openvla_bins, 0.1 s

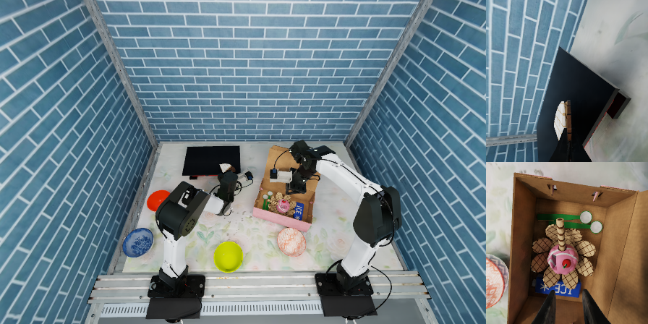R 190 119 863, -29 59 76, 14 -76 64, 27. L -66 50 988, -1 -52 85, 34 80 49, 2. Camera 889, 1 -64 -77

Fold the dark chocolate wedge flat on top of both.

128 128 128 128 128 128 75 127 127 127 118 137 120 0
